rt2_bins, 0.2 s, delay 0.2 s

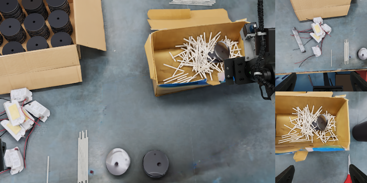R 482 -290 213, 47 1 -88, 10 -99 4, 93. L 268 355 311, 44 -1 -90, 1 -100 2, 94. Camera 119 14 1071, 33 -1 -94, -4 -100 0

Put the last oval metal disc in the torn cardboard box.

0 129 128 128 128 128 128 0 128 128 128 128 128 128 0
